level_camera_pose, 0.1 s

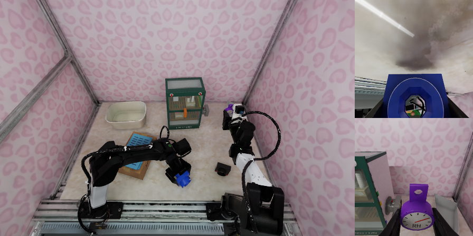R 270 600 545, -7 1 100, 100 0 7, 42. L 30 817 282, 35 88 -30, 77 -9 63, 74. Camera 880, 0 77 64, 100 0 0
R567650386493501600600500507042 L507704320535588470577491563074

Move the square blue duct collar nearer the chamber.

R567650386492500600600500508000 L504709315530586459577504564033
